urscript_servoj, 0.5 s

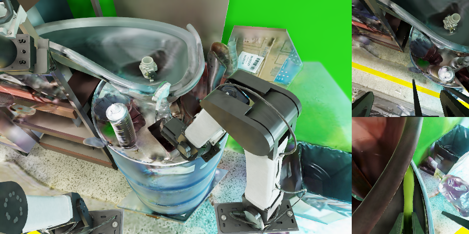R joints 42 108 35 -13 46 99, 261 -156 16, 51 -50 -70, -80 -58 -18, 12. L joints 14 77 99 -83 6 12, 278 280 372, 50 1 -86, 0 -100 -1, 92. Camera -99 -15 715, 55 -3 -83, -6 -100 -1
servoj([0.7404, 1.8922, 0.6095, -0.2221, 0.8016, 1.7290]) # right
rq_move(221) # right
servoj([0.2361, 1.3425, 1.7356, -1.4494, 0.1051, 0.2098]) # left
rq_move(0) # left

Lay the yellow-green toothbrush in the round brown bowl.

servoj([0.7523, 1.8610, 0.6056, -0.2395, 0.8176, 1.7554]) # right
rq_move(255) # right
